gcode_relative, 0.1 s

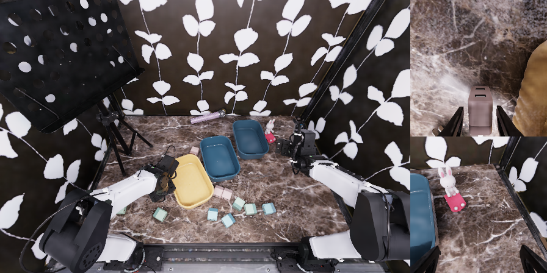R 420 -342 152, 76 -28 -58, -26 -96 11, 94. L 240 241 37, 20 15 -97, 56 -83 -2, 41. Camera -59 59 789, 64 -1 -77, 0 -100 1

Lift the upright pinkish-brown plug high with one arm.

T2 G91 G1 X0.8 Y-0.1 Z0.4 A0.1 B0.1 C-0.3 S40.2
